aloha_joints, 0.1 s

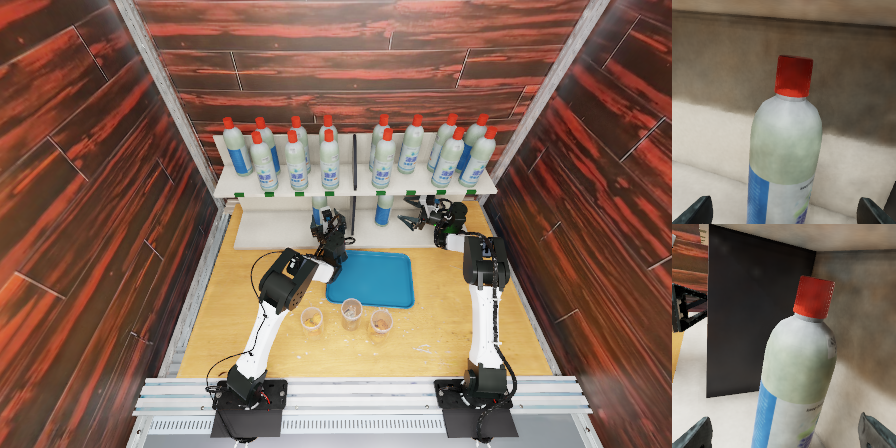R joints -4 147 97 62 -71 1, 579 -186 146, 38 93 6, 91 -38 18, 80. L joints -33 136 76 67 -49 0, 548 111 148, 95 29 8, 28 -96 10, 80. Camera -107 63 902, 63 1 -78, 0 -100 -1
[-0.571, 2.379, 1.329, 1.170, -0.851, -0.006, 0.87, -0.074, 2.562, 1.693, 1.074, -1.247, 0.015, 0.87]

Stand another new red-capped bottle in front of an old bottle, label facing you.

[-0.566, 2.413, 1.330, 1.104, -0.835, -0.010, 0.88, -0.073, 2.615, 1.737, 0.917, -1.240, 0.025, 0.88]
